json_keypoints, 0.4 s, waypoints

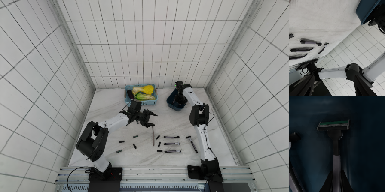R 543 -264 18, 16 -18 -97, -68 -73 2, 12. L 297 -5 154, 7 -86 -50, 70 -32 64, 62. Camera -118 61 892, 65 0 -76, 0 -100 -1
{"right": {"points": [523.7, -243.3, 134.7, 553.8, -252.6, 17.8, 532.1, -276.1, 18.5]}, "left": {"points": [289.6, 98.5, 214.3, 326.1, -18.0, 180.3, 268.9, 7.8, 128.2]}}

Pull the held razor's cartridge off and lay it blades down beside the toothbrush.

{"right": {"points": [524.3, -242.4, 135.7, 550.4, -255.5, 18.9, 536.8, -270.2, 19.2]}, "left": {"points": [289.7, 98.1, 214.9, 325.8, -18.3, 180.3, 268.7, 7.9, 128.4]}}
